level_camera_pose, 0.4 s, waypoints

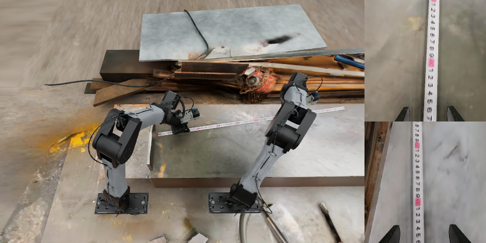R 555 806 509, 56 82 7, 14 -1 -99, 53. L 29 835 436, 56 82 11, 22 -2 -98, 40. Camera 871, 1 87 49, 100 -1 0
R639702377556582507514499401053 L507709359556582511522498402040

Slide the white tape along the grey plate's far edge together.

R639704380557582508515499401054 L513706359561578511519499402041
